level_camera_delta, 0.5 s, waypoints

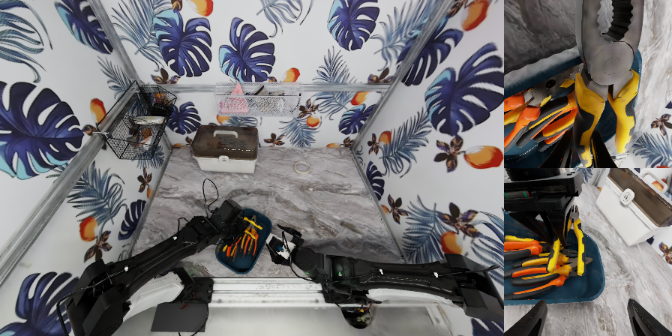R 84 664 207, -61 41 68, 53 -43 73, 77. L -35 711 250, 42 85 30, 58 -51 63, 16. Camera 802, 0 78 62, 100 0 0

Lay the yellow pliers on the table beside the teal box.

R494489499501498503499 L518475515510495487484
